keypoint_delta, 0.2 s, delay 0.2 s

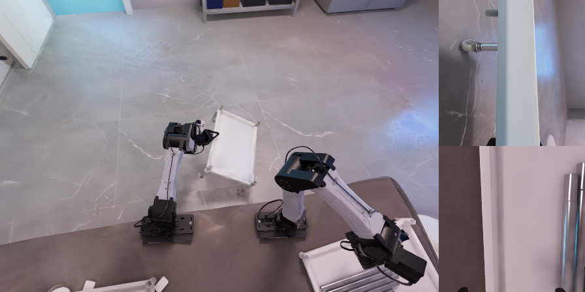R 471 782 101, 38 92 11, 26 1 -96, 60. L -14 1027 732, 79 33 51, 43 -90 -7, 24. Camera 1266, 0 84 54, 100 0 0

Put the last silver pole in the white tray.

R499499500500500505502500496 L460573497501502489527461485
